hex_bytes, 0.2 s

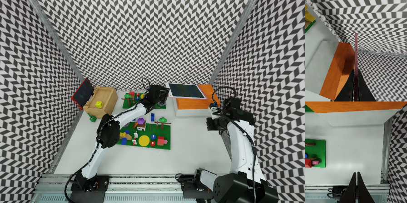R 327 592 303, 0 94 34, 100 0 -1, 2. L 108 566 578, 61 23 76, 14 -97 18, 6. Camera 795, -1 77 64, 100 1 0

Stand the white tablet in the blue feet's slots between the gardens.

800800800800800800FAB85B84C74F8C37E07E9FFF
